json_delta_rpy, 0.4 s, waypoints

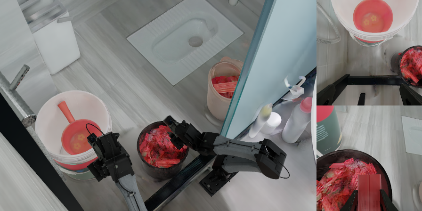R 266 -162 297, 77 -1 -64, 10 -99 14, 32. L 273 167 506, 48 1 -87, 1 -100 0, 92. Camera -224 349 1874, 35 -31 -89, -66 -75 0

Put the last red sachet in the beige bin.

{"right": {"position": {"x": 10.3, "y": -82.5, "z": 23.7}, "rotation": {"roll": -1.4, "pitch": -7.2, "yaw": -31.7}, "grip": 0.23}, "left": {"position": {"x": 0.0, "y": 0.2, "z": 0.2}, "rotation": {"roll": 0.0, "pitch": -0.1, "yaw": 0.0}}}
